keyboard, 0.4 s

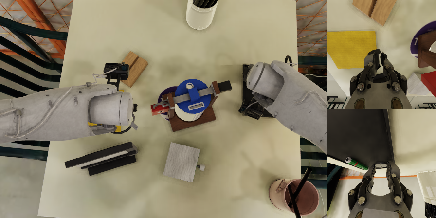R 303 898 324, 16 91 38, -93 0 37, 31. L -121 874 215, 1 96 26, 100 0 -5, 0. Camera 915, 0 97 23, 100 0 0

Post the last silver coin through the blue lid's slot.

R> a6 r56 s4 q1 j5 x31
